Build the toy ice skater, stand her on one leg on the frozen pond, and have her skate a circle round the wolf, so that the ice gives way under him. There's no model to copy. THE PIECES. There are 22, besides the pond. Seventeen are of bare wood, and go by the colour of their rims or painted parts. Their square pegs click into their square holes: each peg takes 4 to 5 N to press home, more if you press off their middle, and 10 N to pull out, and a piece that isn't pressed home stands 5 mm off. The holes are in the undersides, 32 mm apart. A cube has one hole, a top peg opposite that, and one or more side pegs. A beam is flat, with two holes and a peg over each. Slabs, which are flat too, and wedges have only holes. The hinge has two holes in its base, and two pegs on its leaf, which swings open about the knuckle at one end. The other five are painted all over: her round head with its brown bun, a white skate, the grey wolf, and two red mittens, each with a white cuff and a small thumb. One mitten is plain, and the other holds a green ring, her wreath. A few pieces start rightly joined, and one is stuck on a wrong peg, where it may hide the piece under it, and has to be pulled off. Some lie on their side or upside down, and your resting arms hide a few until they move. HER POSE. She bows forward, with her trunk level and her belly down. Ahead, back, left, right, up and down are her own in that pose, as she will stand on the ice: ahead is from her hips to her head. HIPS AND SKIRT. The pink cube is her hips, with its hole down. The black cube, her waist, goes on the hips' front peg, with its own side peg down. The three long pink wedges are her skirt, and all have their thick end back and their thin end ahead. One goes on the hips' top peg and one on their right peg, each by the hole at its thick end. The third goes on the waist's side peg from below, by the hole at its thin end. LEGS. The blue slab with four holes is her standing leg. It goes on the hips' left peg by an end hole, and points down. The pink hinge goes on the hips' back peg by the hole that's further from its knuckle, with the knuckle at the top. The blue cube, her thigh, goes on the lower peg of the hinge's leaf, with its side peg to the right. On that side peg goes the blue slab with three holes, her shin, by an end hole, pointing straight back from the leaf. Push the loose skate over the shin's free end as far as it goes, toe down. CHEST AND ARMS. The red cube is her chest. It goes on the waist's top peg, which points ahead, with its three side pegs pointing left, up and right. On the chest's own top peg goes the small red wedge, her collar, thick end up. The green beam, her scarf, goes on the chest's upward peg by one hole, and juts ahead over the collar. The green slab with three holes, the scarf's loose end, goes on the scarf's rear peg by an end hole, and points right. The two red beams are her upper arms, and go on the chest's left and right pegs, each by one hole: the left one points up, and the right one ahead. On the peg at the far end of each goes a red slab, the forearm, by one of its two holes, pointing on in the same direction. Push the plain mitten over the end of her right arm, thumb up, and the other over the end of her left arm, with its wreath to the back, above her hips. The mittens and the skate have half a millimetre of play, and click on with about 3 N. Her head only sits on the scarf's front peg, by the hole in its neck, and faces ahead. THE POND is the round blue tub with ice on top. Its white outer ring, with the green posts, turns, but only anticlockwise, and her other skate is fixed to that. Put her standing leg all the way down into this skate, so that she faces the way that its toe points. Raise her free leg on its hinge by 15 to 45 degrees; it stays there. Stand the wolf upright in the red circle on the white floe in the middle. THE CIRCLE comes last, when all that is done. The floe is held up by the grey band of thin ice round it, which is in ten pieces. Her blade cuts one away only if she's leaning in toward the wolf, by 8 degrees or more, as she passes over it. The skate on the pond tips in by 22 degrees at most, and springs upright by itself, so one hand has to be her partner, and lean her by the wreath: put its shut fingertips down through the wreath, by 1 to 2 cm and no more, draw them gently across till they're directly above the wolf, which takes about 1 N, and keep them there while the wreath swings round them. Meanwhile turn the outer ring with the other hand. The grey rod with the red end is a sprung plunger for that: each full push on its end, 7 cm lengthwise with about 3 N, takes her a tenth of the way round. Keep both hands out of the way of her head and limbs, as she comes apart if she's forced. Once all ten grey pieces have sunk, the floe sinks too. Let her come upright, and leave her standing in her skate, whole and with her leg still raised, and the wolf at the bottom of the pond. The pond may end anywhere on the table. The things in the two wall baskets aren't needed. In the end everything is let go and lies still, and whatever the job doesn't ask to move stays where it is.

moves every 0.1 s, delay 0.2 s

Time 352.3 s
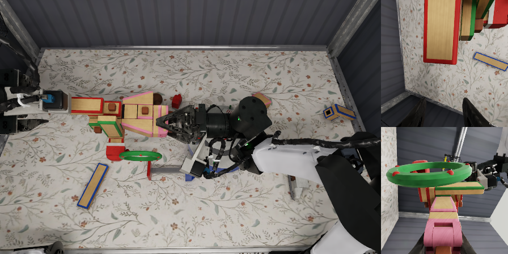C560 R487615317401487495513403480031 L434603319524587542501544410047

R508489501491499501490 L495504535503500499500
R509493500488499500490 L496502538505500499500
R509499500484498499490 L497500540506500499500
R510501500482498498490 L498500544507500499500
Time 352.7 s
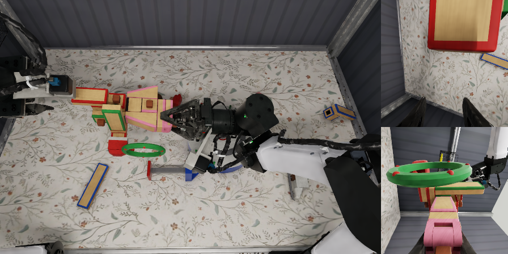C560 R490611319401485497515402488031 L433606329525588541501542409047

R513503500477498497490 L499503542506500500500
R515503499473498497490 L499504538505500500500
R516504499470498497490 L500499527505499500500
R516505500468497497490 L500497517504499500500
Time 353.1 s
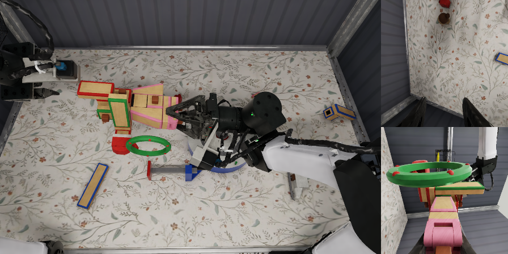C560 R494609320401485499515401505031 L433608341526587543501544410047

R515506500467497497490 L501496508503499499500
R515507500466497497490 L501496506503499499500
R515508499466497497490 L501497505
R515508498466497497490 L501497505
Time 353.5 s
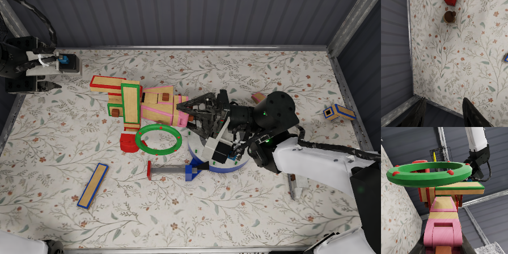C560 R499607320401485502514406532031 L432608344525586544501546411047

R515508498466498497490 L501497504
R515509498465498497490 L502497504
R514510498465498498490 L502497504
R514511499465498498490 L502497504
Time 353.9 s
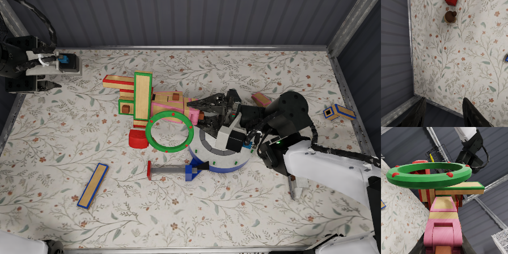C560 R504606320401487505514419557031 L432608344525586545501546411047

R513513499464497498490 L501497504
R514512498464497498490 L501497504
R514512497465498499490 L501498504
R513512496465498499490 L501498503
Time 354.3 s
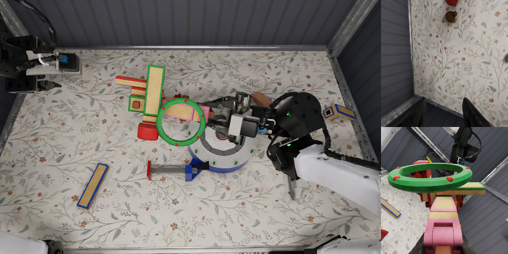C560 R509606320401488508514439578031 L432608344525586545501546411047

R513512496465498499490 L501498503
R512513497464498499490 L501498503
R513514497464498500490 L501498503
R512514496464498500490 L501498503
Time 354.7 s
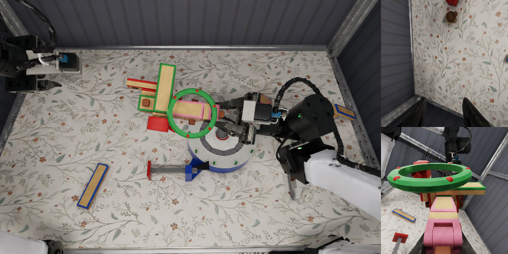C560 R514605319401489511515463592031 L432608344525585545501547412047

R512515496464498500490 L501498503
R512514496464498500490 L501498503
R512514495465498501490 L501498502
R512515495464499501490 L501499502
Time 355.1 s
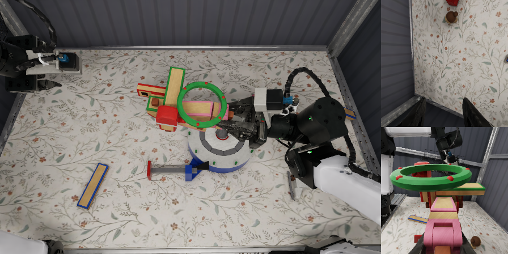C560 R518605317401490514515492599031 L432607344526585546502547412047

R511516495464499501490
R511516495464499501490
R510516496464499502490
R510518496464499502490
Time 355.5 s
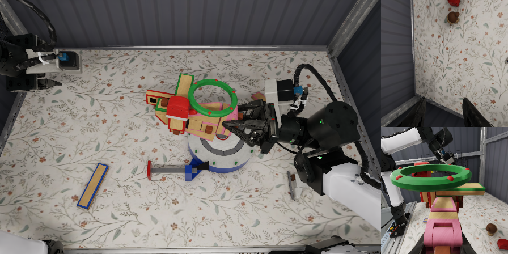C560 R523606316402492517515520597031 L432607345526585546502547412047

R510518495464498502490
R511517495464499503490
R510517494464499503490
R509518494464499503490
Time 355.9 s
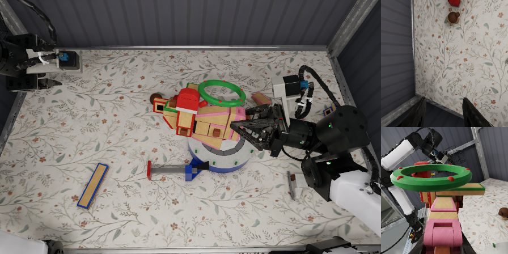C560 R526607314402493520515548587031 L433607345526585547502548412047

R509518494465498503490
R509518494464499504490
R509519494464499504490
R508519493464499504490
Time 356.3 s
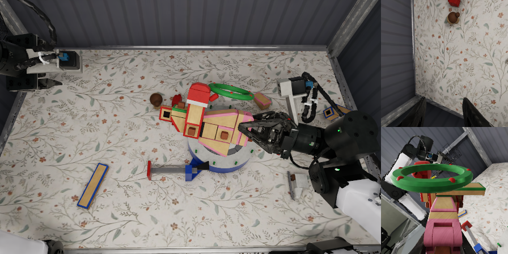C560 R530608313403494523512571569031 L433607345526585547502548412047

R508518494465499504490
R508519494465499505490
R508519494465499505490
R507519494467499505490
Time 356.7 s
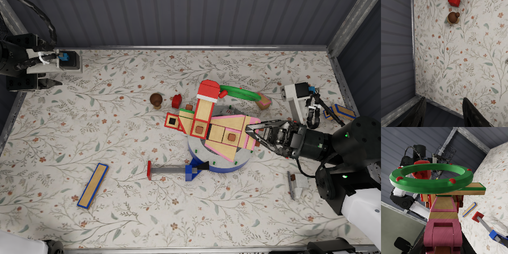C560 R533608311404495526509588547031 L433607345526585547502548412047

R505517495473499504490
R504517495474499504490
R504518495474499504490
R503517496477498503490
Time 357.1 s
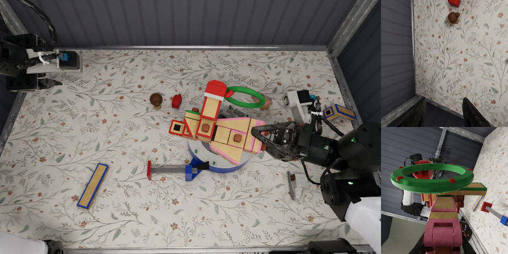C560 R535610309404496528504597525031 L433607345526585547502548412047

R503517496479498503490
R502516496481498503490
R501516496485498502490
R500514497489498501490
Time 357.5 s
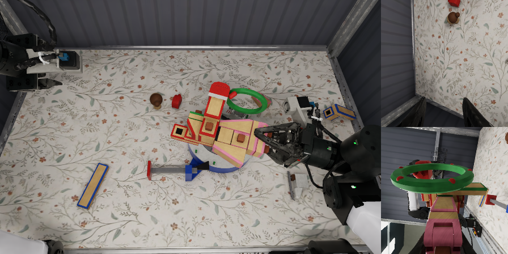C560 R537611308405497530500600509031 L433607345526585547502548412047

R499513498492498500490
R499513499493498500490
R500512499494498499490
R499512499494498499490
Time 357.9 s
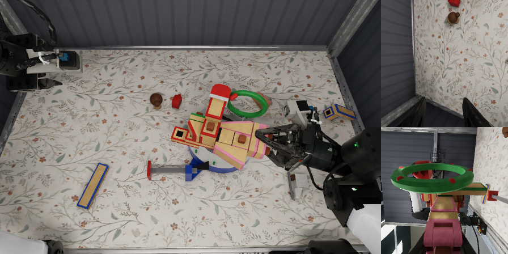C560 R537611308405497530498600504031 L433607345526585547502548412047

R499512499495498499490
R499511500497498499490
R499510500497498499490
R499510500497498499490
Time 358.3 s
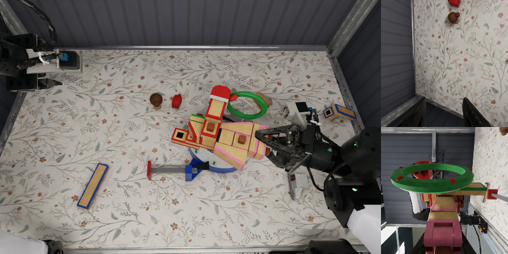C560 R537612308405498530498600501031 L433607345526585547502548412047

R499510500498498499490
R499509500
R499509500
R499509500
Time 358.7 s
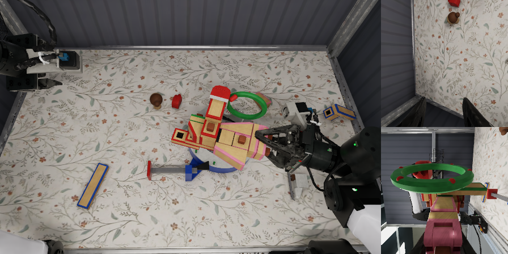C560 R537612308405498530498600501031 L433607345526585547502548412047

R499509500
R499509500
R499509500
R499508500
R500506499
R500504499
R500503499
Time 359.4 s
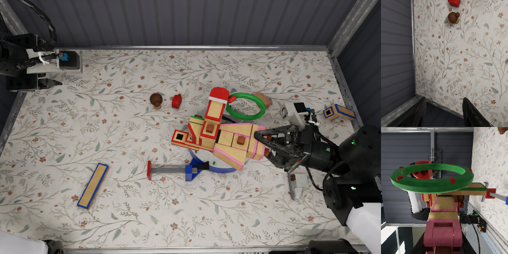C560 R537614308404499529499600500031 L433607345526585547502548412047

R500503499
R500503499
R500503499
R500503499
R500503499 L504505502498497499493
R500502499 L508509505497494497493
L514518509494489495500
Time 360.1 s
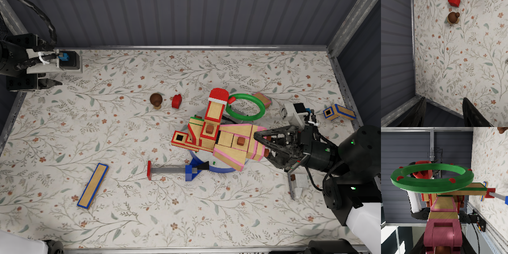C560 R537614308404499529499600500031 L433607345526585547503548412044

L517527512491484493500
L519535513488479493500
L519538515488476493500
L519537514488473493500
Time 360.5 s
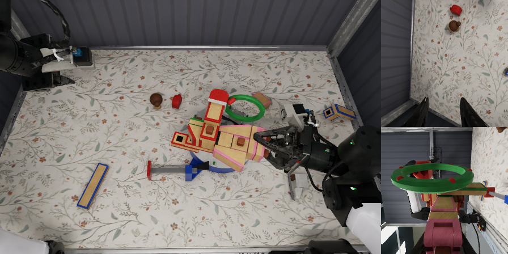C560 R537614308404499529499600499031 L441612347528585543514541410040

L519536513489472493500
L519536513490471494500
L520537512491471494500
L521536515491471495500
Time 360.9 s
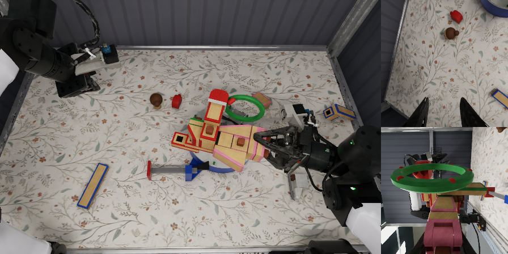C560 R537614307404499529499600499031 L451622350527588539536528411040

L522534518492471495500
L513526517495477498500
L513524519496478498500
L515522521497479498500
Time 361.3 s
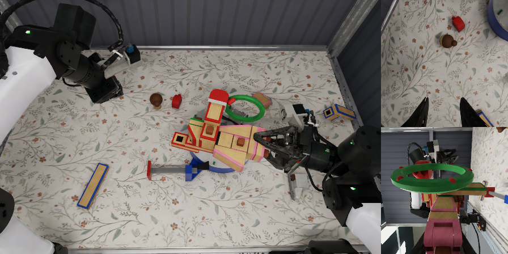C560 R537614307404499529499600499031 L461632353524590535556516419040

L517522523497479499500
L522522525497480499500
L523520525499479498500
L522518524500479498500
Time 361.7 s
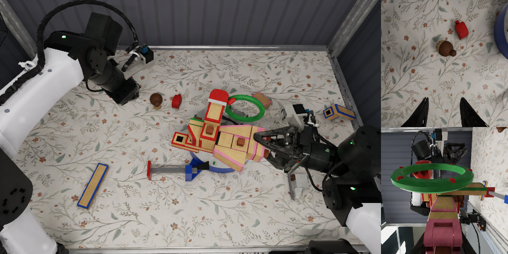C560 R537614307404499529499600499031 L469641357521592532569509428040

L523521522500479498500
L524522522500479498500
L525523521500479499500
L514514517501484500500
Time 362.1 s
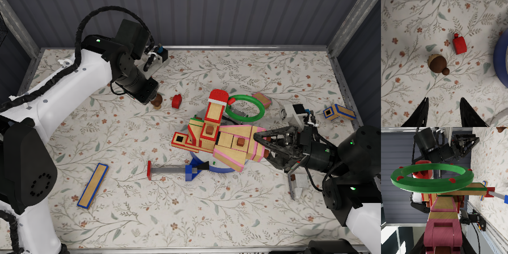C560 R537614307404499529499600499031 L479648361520593532580503441040

L511512515502485500500
L508510513502486501500
L509511514502486501500
L508513513502488501500
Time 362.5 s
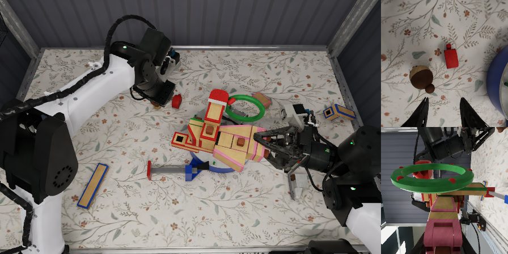C560 R537614307404499529499600499031 L487654363519593532587499451040

L507513510502490502500
L502507509502492503500
L500504510503493503500
L499503510503493503500
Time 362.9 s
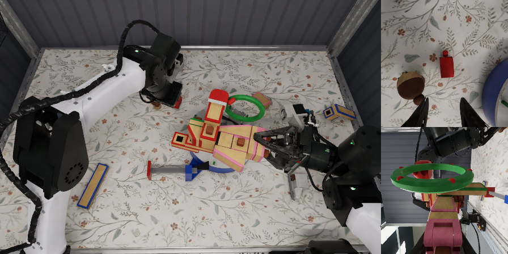C560 R537614307404499529499600499031 L491658364518593532591497459040

L499505508503494503500
L500507508502494503500
L500507508502495503500
L500507508502495504500
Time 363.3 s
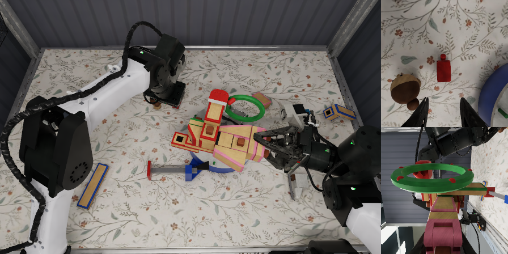C560 R537614307404499529499600499031 L493659365517593533593496462040

L497504507503496504500
L495502507503496504500
L494501507503497504500
L493501507503497504500
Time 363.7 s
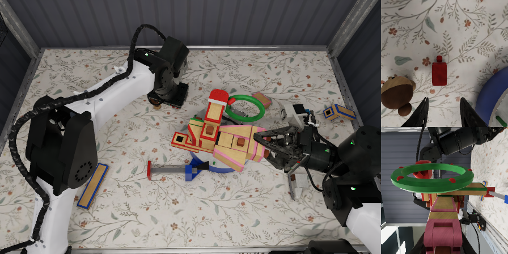C560 R537614307404499529499600499031 L495661365517593533593495464040

L492501506503498505500
L492501506503498505500
L492501506503498505500
L493501506503498505500
L493501506502498505500
L493501505502498505500
L493501505502498504500
L492502504502498505500
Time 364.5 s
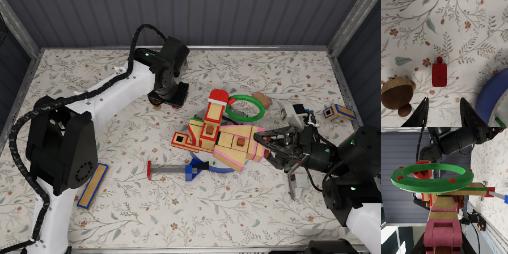C560 R537614307404499529499600499031 L495660366517593534594495465040

L492503504502498505500
L492503504502498505500
L492502504502498505500
L492502504502498505500
L492503504502498505500
L492502504502498505500
L492502504502499505500
L492502504502499505500
L492502504502499505500
L492503504502499505500
L492502504502499505500
L493502504502499504500
L494503503501499504500
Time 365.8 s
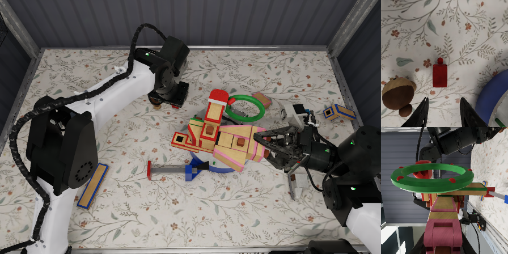C560 R537614307404499529499600499031 L494660366516592534594496466040

L494503503501499504500
L494503503501499504500
L494502503501499504500
L494502503501499504500
L494502503501499503500
L495503503501499503500
L495502503501499503500
L495502503501499503500
L495503503501499503500
L495502503501499503500
L495503503501499503500
L495502503501499503500
L495502503501499503500
L495502503501499503500
L495503503501499503500
L495502503501499503500
L495503502501499503500
L495503502501500503500
L496502502501500503500
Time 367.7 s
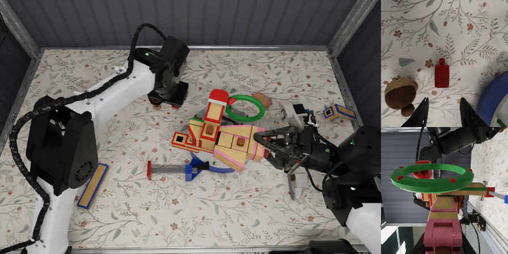C560 R537614307404499529499600499031 L494660366515592535594497466040

L496503502
L496502502
L496502502
L496503502
L497511504
L498518506
L498519505
L498521505
L497520505
L497520505500500503500
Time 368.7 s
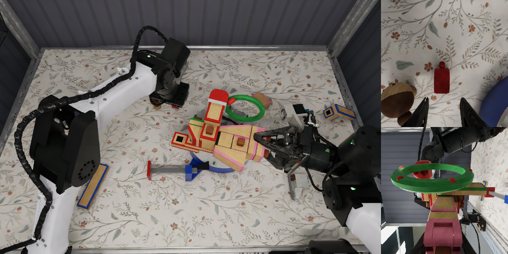C560 R537614307404499529499600499031 L495663368515592536594497466040

L496518504500500503500
L496516503500500503500
L496514504
L496514504
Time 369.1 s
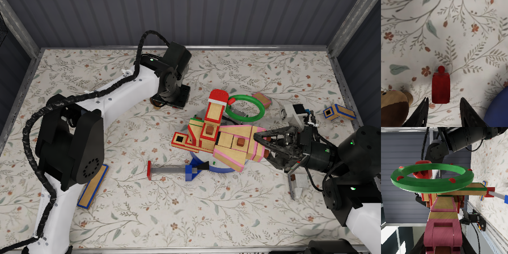C560 R537614307404499529499600499031 L495667369515592536594497466040

L496516504500500503500
L496516504500500503500
L496512503
L496508503
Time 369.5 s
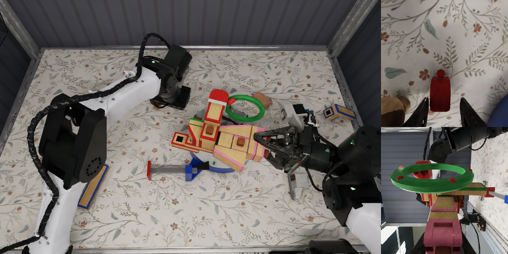C560 R537614307404499529499600499031 L496670370515592535594497466040

L496505502
L495504502
L495505501
L495504501
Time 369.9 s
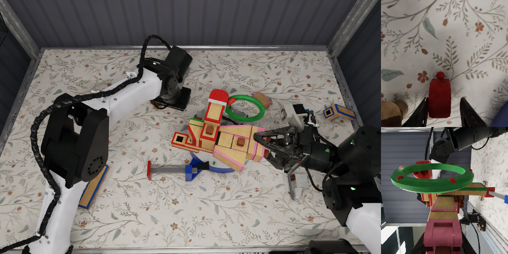C560 R537614307404499529499600499031 L496671370515592536594498466040

L495505501
L495505501
L495505501
L495505501
L495505501
L495505501
L496505500
L497505500
L498504499
L498503499
L498503499
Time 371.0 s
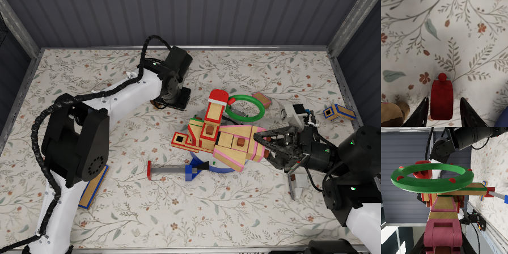C560 R537614307404499529499600499031 L495671370514592536594499467040

L498502499
L499502499
L499502499
L499503498
L498502499
L498502499
L498502499
L499502498
L499502498
L499502498499500501461
L498502499499500501461
L498502499499500501480
L499502499499500501480
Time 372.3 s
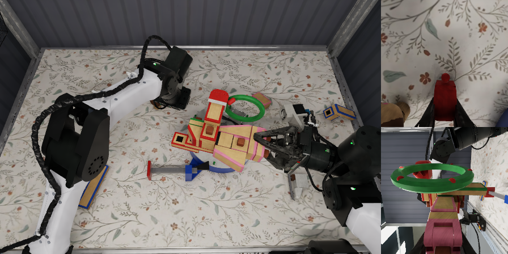C560 R537614307404499529499600499031 L495671370514592536594499466022

L499502498499500501480
L499491499
L499480500
L500465501500498496490
L502454502501495491490
L502459501500493484490
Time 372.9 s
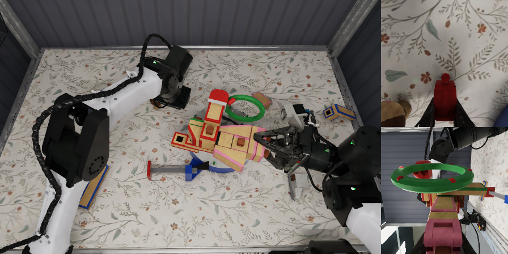C560 R537614307404499529499600499031 L496668371514592537594499466022

L503459503501490477490
L504458505502488473490
L506457506504488470490
L510458507504489468490
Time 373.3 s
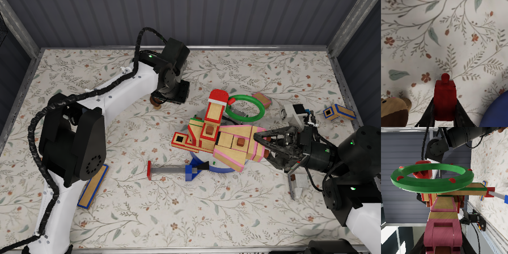C560 R537614307404499529499600499031 L495665372521591536596488474022

L511459506504490467490
L511457506504491466490
L510454505505492466490
L509449503506493465490
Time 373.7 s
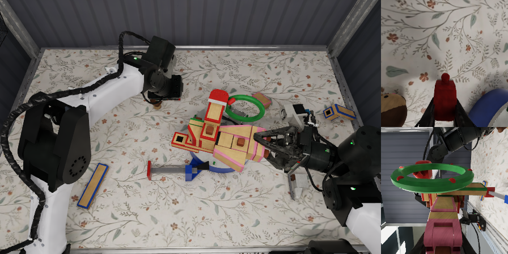C560 R537614307404499529499600499031 L495662372538584538593465486022

L509446502506494465490
L507443498506496464490
L506441497506497464490
L504440491505499464490
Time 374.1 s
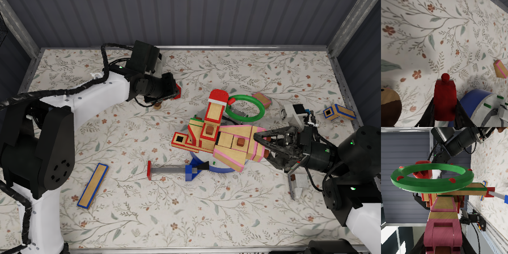C560 R537614307404499529499600499031 L495658372554572542581442496022

L503439488505501464490
L501437481505504464490
L500436476506505465490
L497436469506508466490
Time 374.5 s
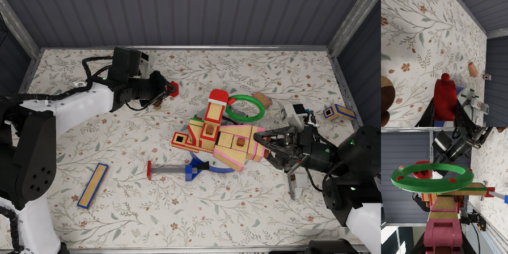C560 R537614307404499529499600499031 L493651368570556544561421502022

L496436464506510466490
L499443471507509473490
L498447468507511476490
L497449463507512478490
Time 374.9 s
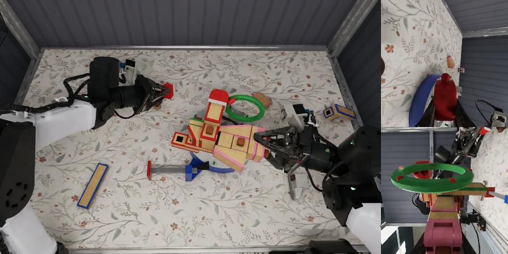C560 R537614307404499529499600499031 L489643360583536543537407504022

L493453458506513479490
L491455454505514481490
L492457451506515482490
L492460447506515484490
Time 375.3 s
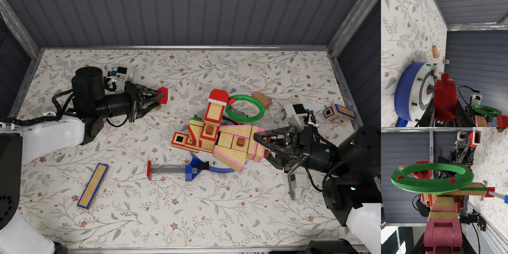C560 R537614307404499529499600499031 L486637350590521538521402504022

L495465458506513488490
L495468458506513490490
L494472454506514491490
L492478446504515491490
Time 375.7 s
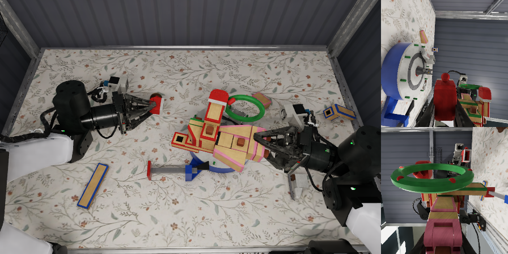C560 R537614307404499529499600499031 L484632339595509530509400503022

L494479456504513493490
L501480460505512494490
L506482463505511496490
L508485463504510496490
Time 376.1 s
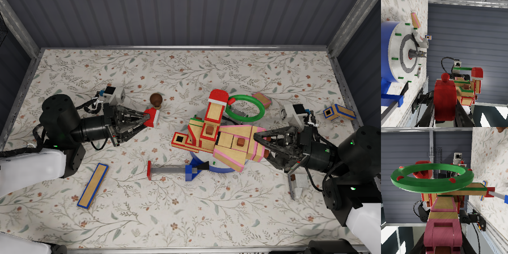C560 R537614307404499529499600499031 L481629328598503522502400504022

L508486466504509497490
L507487471504508497490
L508489477504506498490
L508489483504505499490
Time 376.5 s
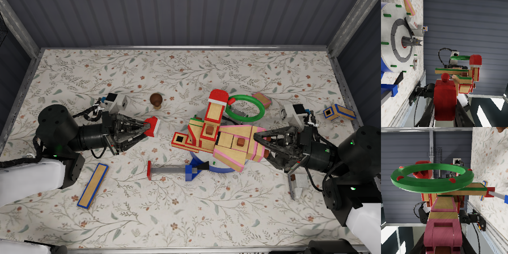C560 R537614307404499529499600499031 L483628321599500517500400504022

L509490486504504499490
L509491488504503499490
L509492489503502499490
L508492491503501499490
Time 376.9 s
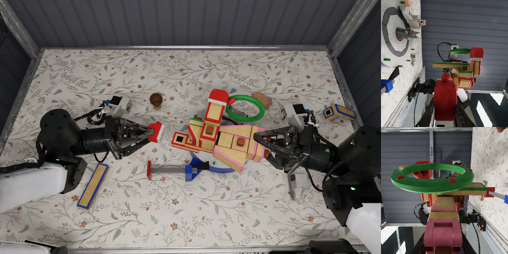C560 R537614307404499529499600499031 L486627317599500513499400503022

L505492492503501499490
L502492493503500499490
L500492494503500499490
L500492494503501499490
